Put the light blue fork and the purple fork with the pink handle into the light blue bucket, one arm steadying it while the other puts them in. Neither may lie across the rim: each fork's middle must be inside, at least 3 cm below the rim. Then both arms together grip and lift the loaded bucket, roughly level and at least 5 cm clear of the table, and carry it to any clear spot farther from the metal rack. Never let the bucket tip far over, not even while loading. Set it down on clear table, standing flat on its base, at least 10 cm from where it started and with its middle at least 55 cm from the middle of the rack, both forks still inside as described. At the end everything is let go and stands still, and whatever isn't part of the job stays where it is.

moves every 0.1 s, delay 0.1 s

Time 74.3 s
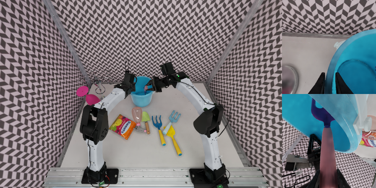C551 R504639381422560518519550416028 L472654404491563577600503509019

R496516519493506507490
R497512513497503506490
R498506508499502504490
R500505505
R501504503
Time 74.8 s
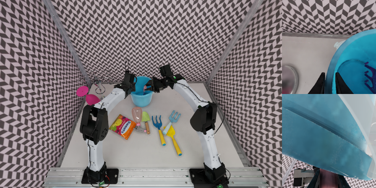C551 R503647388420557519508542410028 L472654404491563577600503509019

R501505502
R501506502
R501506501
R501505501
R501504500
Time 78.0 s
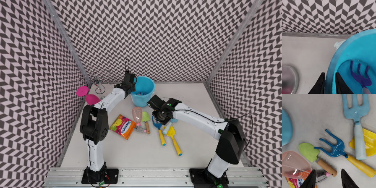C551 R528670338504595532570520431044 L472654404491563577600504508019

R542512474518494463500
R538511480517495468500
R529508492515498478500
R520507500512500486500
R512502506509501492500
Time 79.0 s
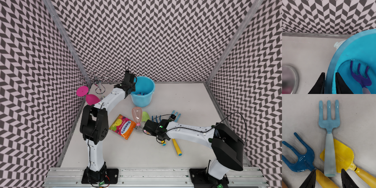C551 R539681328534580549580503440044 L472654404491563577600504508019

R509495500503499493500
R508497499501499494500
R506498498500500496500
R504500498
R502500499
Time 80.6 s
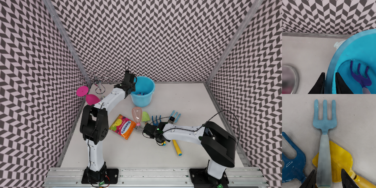C551 R542688327541576550580496440044 L472654404491563577600504509019

R494513504502501504500
R494508504502501504500
R495504504502501504500
R496502503501501504460
R497501503501501503460
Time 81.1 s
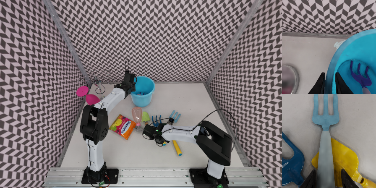C551 R541691328540576550580497440036 L472654404491563577600504509019

R497501502501501503473
R497501502501501503473
R498501502501501502473
R498487502
R498473501
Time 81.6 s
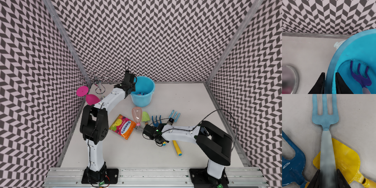C551 R541692328540576551580499440028 L472654404491563577600504509019

R493450504501499507490
R488429509503497512490
R478415517504495521490
R473413522503493526490
R470418525502492527490
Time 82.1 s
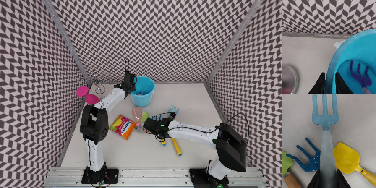C551 R536673332527579555579514441028 L472654404491563577600504509019

R467422525500490527490
R464424525500488527490
R461422525500488529490
R459421525501488531490
R456421525500488533490
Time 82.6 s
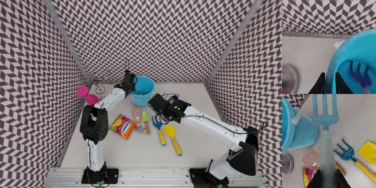C551 R524644345495581558572544446028 L472654404491563577600504509019

R452432525498489534490
R450443525495490534490
R455460519493492531490
R462469514492494528490
R474478505494496520490
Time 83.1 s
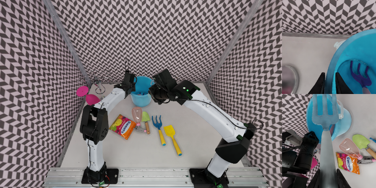C551 R510623357461574555553567447028 L472654404491563577600504509019

R482480500498496514490
R488482498500497509490
R491481498502497507490
R492482499502497507490
R493484499502497506490
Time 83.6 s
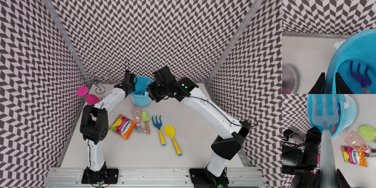C551 R506622358454573550546568444028 L472654404491563577600504509019

R494485500503497505490
R495487501503498504490
R497491502503499502490
R498493503503500502490
R499495502
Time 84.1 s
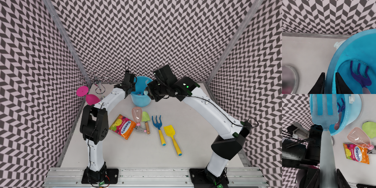C551 R504619357449571550545571445028 L472654404491563577600504509019

R500498502
hold
hold
R502502499
R502502499
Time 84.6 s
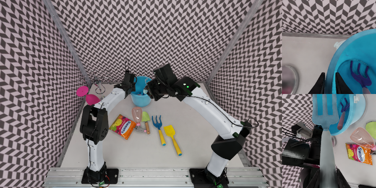C551 R504618358448569551543572446028 L472654404491563577600504509019

R502502499
R502500499
R502500499
R502498499
R502497499
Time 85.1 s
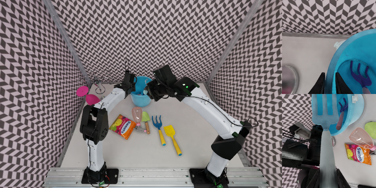C551 R504619358449569550544572446028 L472654404491563577600504509019

R502497499
R502497499
R502497499
hold
hold
hold
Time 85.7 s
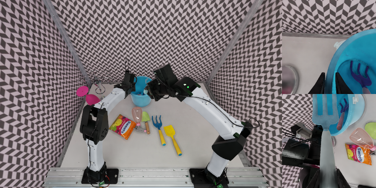C551 R504618358449569551544572447028 L472654404491563577600504509019

hold
R494505507495499504490
R488508514490499509490
R484513523483498516490
R480523529477498520490
R486534528472499521490
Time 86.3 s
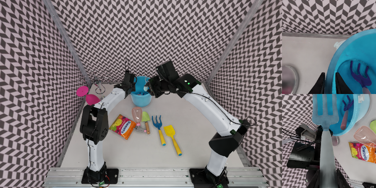C551 R504617363443567548537573442028 L472654404491563577600504509019

R492536524469499522490
R502535523469502522490
R508534524469504522490
R511535526470505520490
R511541526470505517490
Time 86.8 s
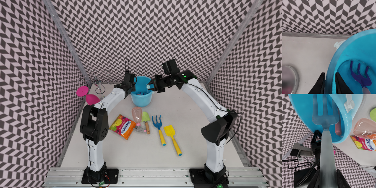C551 R508629374432566532520558421028 L472654404491563577600504509019

R504543520473503513490
R498539515477501511490
R493530506483499509490
R490524501488498507490
R490518498491498505490
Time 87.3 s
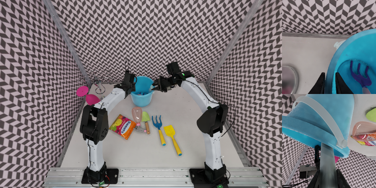C551 R515642384426564521506537407028 L472654404491563577600503509019

R491516498493499504490
R492517498493499503490
R493517498493499503490
R493512498494498503490
R494512498494498503490
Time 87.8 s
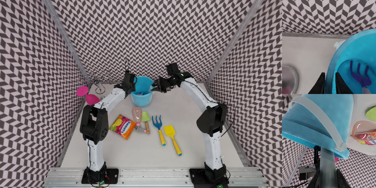C551 R514644384425563520505536407028 L472654404491563577600503509019

R494512498494499502490
R496511499495499501490
R497507499497500501490
R499503499
hold
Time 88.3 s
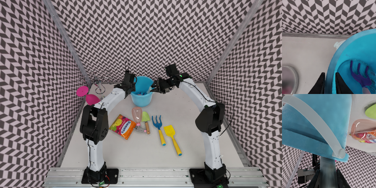C551 R512646384423561516505532405028 L472654404491563577600503508019

hold
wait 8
R500501499500499499517
R500501498500499499517
R500501499500500499515
hold
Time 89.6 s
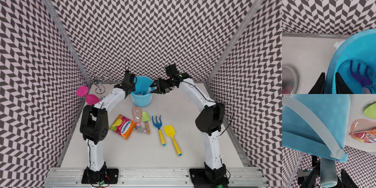C551 R513647383423562516505530405043 L472654404491563577600503508019

hold
hold
R505492500503499498500 L500498501501500500490
R510484499505499497500 L500496502502500499490
R514485500513496490500 L500496502
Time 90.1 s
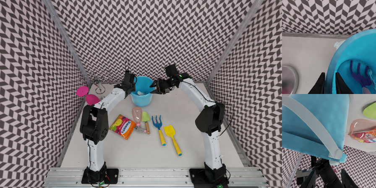C551 R513647383423562515506530405044 L472654404491563577600503509019

R516488502520495483500 L500496502
R518493504526492477500 L500496502
R518494504530490473500 L500496502
R517489506532487471500 L500496502
R519484508534486470500 L500496502
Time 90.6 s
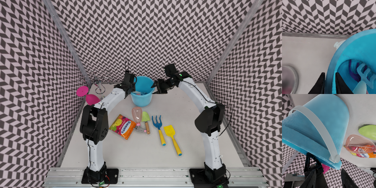C551 R516649383436574521524545414044 L472654404491563577600503509019

R520480511534486469500 L500497501
R521480514534486468500 L500497501
R521478517535486467500 L500497501
R520475520535486467500 L500497501
R519472523536486466500 L500497500
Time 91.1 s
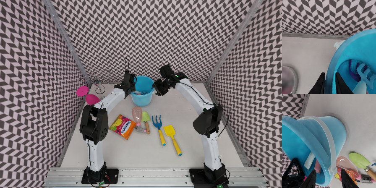C551 R520651386459584536559554440044 L472654404492562578600502509019

R518472526536486466500 L500497500
R515473528536486466500 L500497500
R513472531536486466500 L500497500
R509469534535486466516 L500497500
R506465536535485466516 L500497500
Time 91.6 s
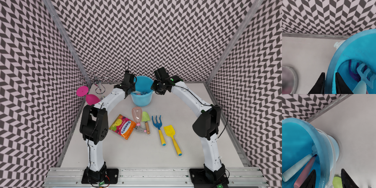C551 R522652392482581556589538473047 L472654404492562578600502509019

R502466539533484466509 L500497501
R500475540530483466500 L500497500
R499494536523487472500 L500498500
R498513532517490478500 L500498500
R500523522511495486500 L500498500
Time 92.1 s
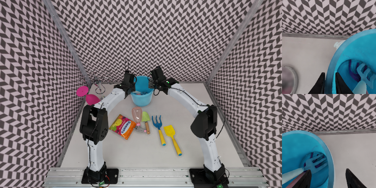C551 R520646402493564576600507504059 L472654404492562578600502509019

R500523516508498492500 L500498500
R501509512507501497500 L500498500
R501496512508502500500 L500498500
R502494510507503500500 L500498500
R502495508505503500500 L500498500
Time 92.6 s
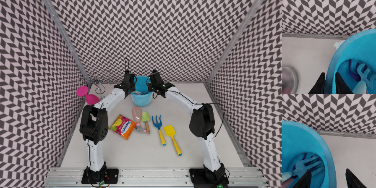C551 R520654405494562578599497510059 L472654404492562578600503508019

R502495507505503500500
R502495507504503500500
R502496506504502500500
R501498504
R501499503
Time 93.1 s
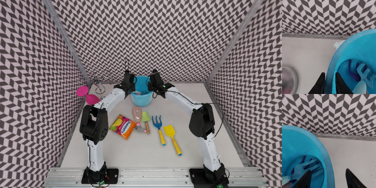C551 R520653406496559581600496508059 L472654404492562578600503508019

hold
R500502500
R500503499
R500503499
R500502499
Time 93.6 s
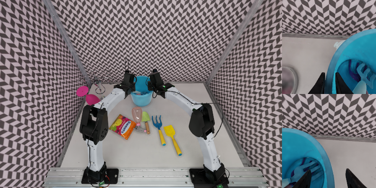C551 R520652407496558582600496507059 L472654404492562578600503508019

hold
hold
R500501499499500500483
R500501499499500500483
R500501499499500500490
hold
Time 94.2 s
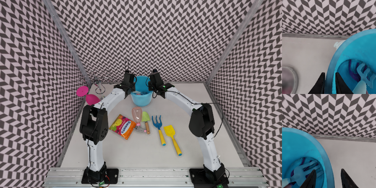C551 R520653407496558582600496507043 L472654404492562578600503508019

hold
hold
R500499500500500500460
R500499500500500501460
R501499500499499500473 L498500502
R495501496498494498479 L493504505
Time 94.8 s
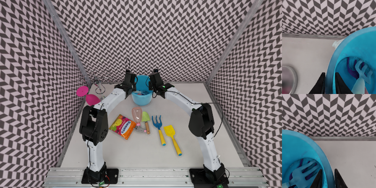C551 R522653408500556583600498501021 L474652403492562578600502508018

R494501496498494498479 L494505505
R494501496498494498479 L494504505
R495496496498494498490 L495502504499499501490
R496492497498494498490 L496499503
R497488497498494498490 L496496504
R497485498499494498490 L496492505
R498484498499494499490 L496490505
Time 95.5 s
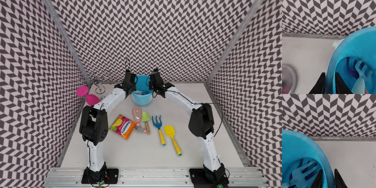C551 R522651408500556583600497501021 L474652403493562578600501508018

R498484498499494499490 L497490505
R499482498499494499490 L498488505
R500480499499494498490 L498486505
R500478498498494498490 L498484505
R499478497498494498490 L498485504
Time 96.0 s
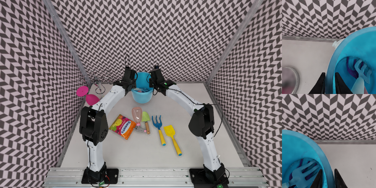C551 R522644409500555584600498501021 L475644404493561579600501508018

R499482496497494498490 L497489503498499503490
R499486495496495497490 L497493503497499503490
R499491495495495497490 L497498503497499503490
R499495495495495497490 L497502503497500503490
R499501494495495498490 L497508503497500503490
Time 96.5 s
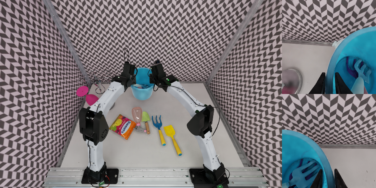C551 R522635410499553585600498502021 L475635404493560580600500509018

R499505494495495498490 L497511503497500504490
R499505495496496498490 L497510504497500504490
R499504495496496498490 L497510504497500504490
R499504495496496498490 L497509504498500504490
R499503496496496498490 L497509505498500504490
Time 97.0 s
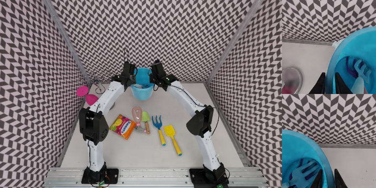C551 R522635409499554584600498502021 L475635404493561579600500509018

R499503496497496498490 L498509505498500504490
R500503496497496498490 L498509505498500504490
R499503495497496498490 L497508505498500503490
R498502495497496499490 L496508504498500503490
R498502495497496499490 L496508504499500503490
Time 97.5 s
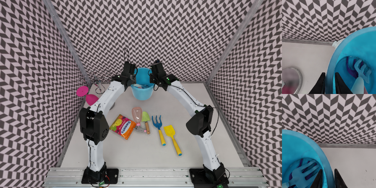C551 R523635409499554584600498502021 L475635404493561579600500509018

R498502495497496498490 L496508504499500503490
R498502495497496498490 L496508504499500503490
R498502495497496498490 L496508504499500503490
R498502495497496499490 L496508504499500503490
R498501495498496499490 L496508504499500503490
R505502493497497499490 L504508499499501503490
R512503490497498498490 L512508494499502503490
R525502482497500498490 L525508489499504503490
R536495475498501498490 L537504486499506502490
R545489468500503498490 L547499483501507500490
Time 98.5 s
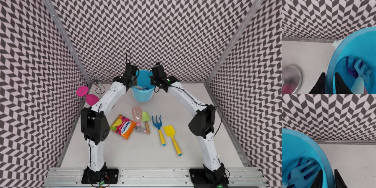C551 R526640407500558582600498502021 L478638402492563577600503508018

R549485467502503499490 L552496482501508499490
R551484466502504499490 L554496482502508499490
R551485466502504500490 L554496482502508500490
R550486466502504500490 L553495482502509500490
R551487465503505500490 L555496482501509500490
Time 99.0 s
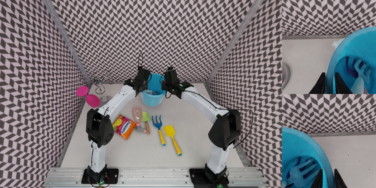C551 R545640394508559580600496494021 L497638393499563577600503499018

R551488465502505500490 L555497482500509500490
R551490465502505500490 L555498481500509500490
R549491465502504500490 L554499480500508500490
R549492464502504500490 L553500479500508500490
R548493464501504500490 L553500478499508501490
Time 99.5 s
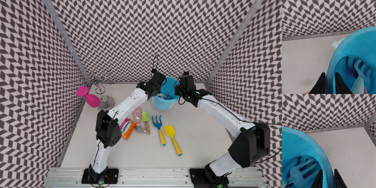C551 R567639382517559579598495483021 L519637386508562578599502488018

R547494465501503500490 L552500478499507501490
R546495465501503501490 L551500478499507501490
R545497464500503501490 L550503476498507502490
R537508468499502501490 L542513479497506502490
R529519473497501502490 L534523481495505503490
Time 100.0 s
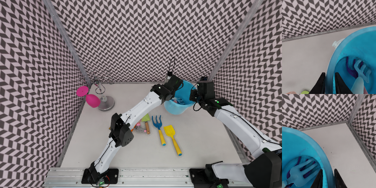C551 R588637369526558577596495472020 L541636378517562577597501478018

R514531482495499503490 L519535486493503504490
R505536490495497503490 L509539492493502504490
R499532494497497502490 L503537495495501503490
R498529497499497502490 L501534498496501502490
R495518501501496502490 L497522500
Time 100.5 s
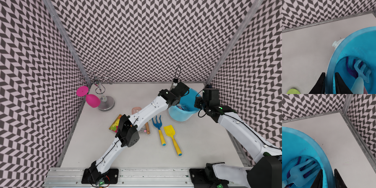C551 R596650363528565571595493469020 L549650374519568571597501474018

R494509503504496502490 L495511502502500503490
R493501504505496502490 L494503503503500503490
R492497504505496502490 L493499503503500503490
R493497503504496502490 L494499502502500503490
R493498502504496502490 L494499501502500503490
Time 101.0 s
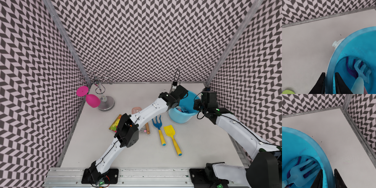C551 R596655363528565571595493469020 L549654374519568570597500474018

R492498502504496502490 L494500501501500503490
R493498502503496502490 L494500501501500503490
R493498501503497502490 L494500500501500504490
R493499500502497502490 L495501499500500503490
R494499499501497502490 L495502499499501503490
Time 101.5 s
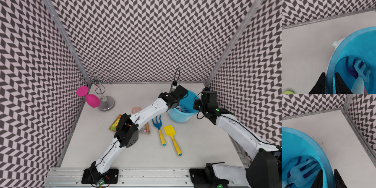C551 R596654363527564572595494470020 L549654374519567572597501474018

R494499498501497502490 L495502499499501503490
R494499498501497502490 L496502498
R494499498500497502490 L496502498
R494499498500497501490 L495503498
R494499498500497501490 L495503498
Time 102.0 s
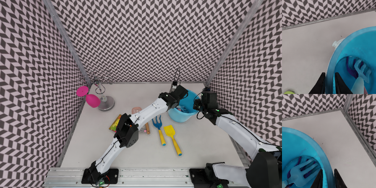C551 R596654363527563573595494469020 L549654374518567572597501474018

R494499498500497501490 L495503498
R495500499500497501490 L495503499
R495500499500497501490 L496503499499500503490
R495500499500497501490 L496503499499500503490
R495500499500497501540 L495503499499500503540
R495500499500497501540 L496503499499501503540
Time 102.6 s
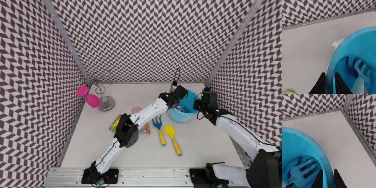C551 R595654363526563573596495471024 L549653374518566572597501474022

R498500499500500501535 L496503498498500502538
R512495502502509500506 L503505489497501502509
R517493503503512499500 L507505484497502502505
R517492503503512498500 L508504484497502501500
R516492503503511498500 L506503488498502501500
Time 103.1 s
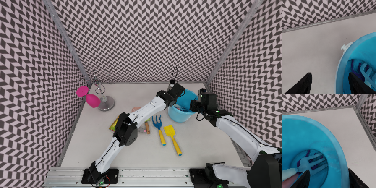C551 R590656362515566574598497482063 L546654377516566573597503476064

R514492503503510498500 L502502494
R510480497502508498500 L497489492
R504469490502505498500 L494475488
R498460476501503498500 L491462475
R493457462 L490451464
